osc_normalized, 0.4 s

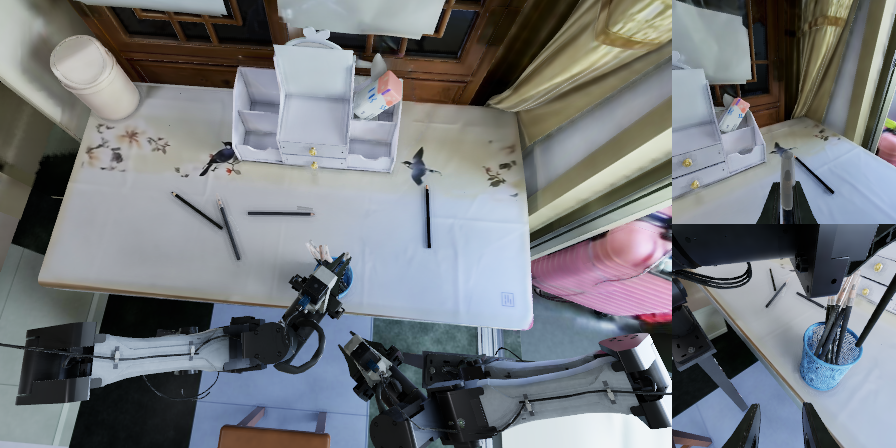R 46 -27 166, 59 69 -42, 76 -65 1, 30. L 182 -6 259, 85 -53 5, -53 -85 1, 10. Camera 51 0 885, 30 2 -95, 8 -100 0

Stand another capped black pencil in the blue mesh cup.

[0.000, 0.000, 0.000, 0.000, 0.000, 0.000, 0.36, 0.011, 0.001, -0.228, 0.002, -0.002, 0.002, 0.93]
